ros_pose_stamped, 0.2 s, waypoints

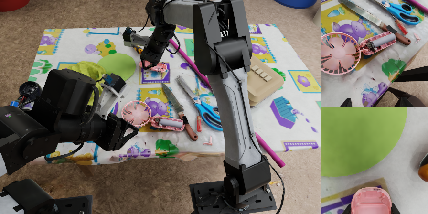R 488 -49 18, 14 30 -94, 91 -41 1, 40. L 167 30 115, 34 -63 -70, -68 -68 28, 55. Camera -84 0 556, 56 -11 -82, -12 -99 6
right_pose: {position: {x: 0.4880, y: -0.0487, z: 0.0185}, orientation: {x: -0.826, y: -0.538, z: -0.144, w: 0.088}}
right_gripper: {position: 0.0398}
left_pose: {position: {x: 0.1668, y: 0.0300, z: 0.1147}, orientation: {x: 0.869, y: -0.306, z: 0.287, w: 0.262}}
left_gripper: {position: 0.0550}

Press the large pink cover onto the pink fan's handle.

right_pose: {position: {x: 0.4897, y: -0.0503, z: 0.0655}, orientation: {x: -0.853, y: -0.476, z: -0.179, w: 0.121}}
right_gripper: {position: 0.0353}
left_pose: {position: {x: 0.1671, y: 0.0303, z: 0.1154}, orientation: {x: 0.871, y: -0.301, z: 0.288, w: 0.261}}
left_gripper: {position: 0.0556}
